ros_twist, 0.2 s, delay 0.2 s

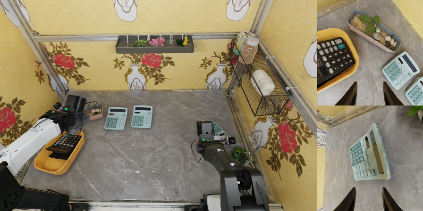R 314 -348 85, 60 -36 -72, -79 -9 -61, 41. L 345 287 186, 55 29 -78, 72 -64 27, 41. Camera -149 -120 859, 67 3 -75, 2 -100 -3

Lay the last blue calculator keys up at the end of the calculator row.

right_twist: {linear: {x: -0.008, y: -0.011, z: -0.003}, angular: {x: 0.00, y: 0.00, z: -0.08}}
right_gripper: {position: 0.041}
left_twist: {linear: {x: 0.000, y: 0.000, z: 0.000}, angular: {x: 0.00, y: 0.00, z: 0.00}}
left_gripper: {position: 0.041}
